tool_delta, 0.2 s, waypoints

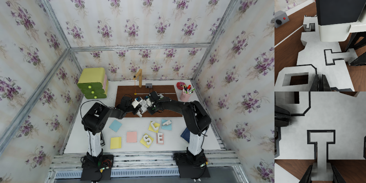R 98 831 484, -23 93 29, 80 1 61, 29. L 12 813 516, 74 48 48, 54 1 -84, 6. Camera 866, -1 77 64, 100 2 0

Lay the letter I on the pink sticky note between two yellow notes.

R509500480500500500494 L497501501499498499500
